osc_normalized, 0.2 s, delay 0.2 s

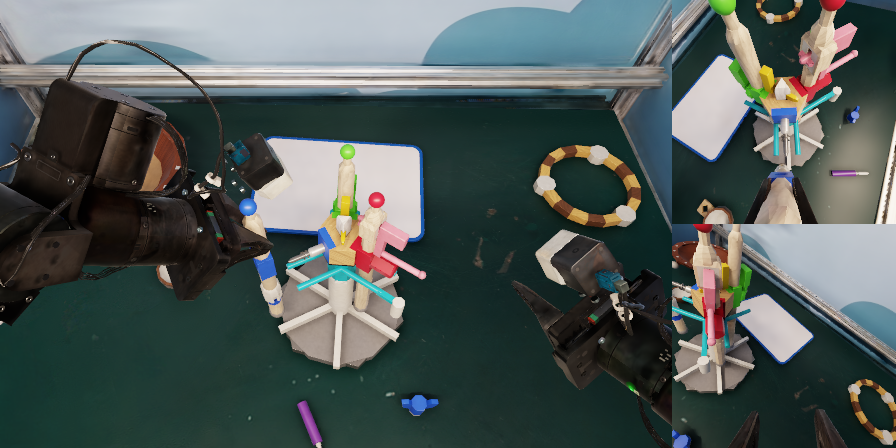R 220 -196 274, 82 42 -40, 55 -75 35, 37. L 264 86 275, 34 -64 -69, -90 -43 -5, 17. Camera 4 10 703, 54 -1 -84, -1 -100 1

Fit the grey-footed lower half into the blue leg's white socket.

[0.000, 0.000, 0.000, 0.000, 0.000, 0.000, 0.23, -0.001, -0.002, -0.001, 0.005, 0.003, -0.004, 1.00]
